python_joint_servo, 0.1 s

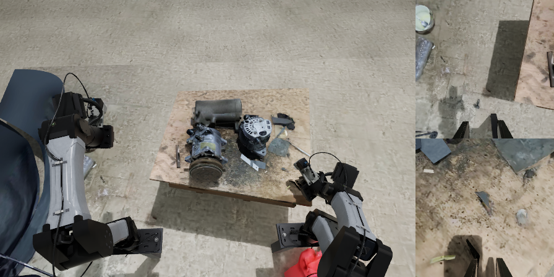R joints -30 51 13 -27 -31 -58, 193 -320 34, 57 27 -78, 54 -84 10, 19. L joints 15 72 78 -70 7 14, 279 363 249, 45 0 -89, -1 -100 0, 26. Camera -122 48 901, 51 -2 -86, -4 -100 0
right.servo_j([-0.518, 0.889, 0.218, -0.474, -0.543, -1.007])
right.gripper.move(0.019)
left.servo_j([0.260, 1.263, 1.358, -1.214, 0.119, 0.241])
left.gripper.move(0.026)

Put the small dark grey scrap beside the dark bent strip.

right.servo_j([-0.383, 1.051, 0.348, -0.451, -0.477, -1.071])
right.gripper.move(0.018)
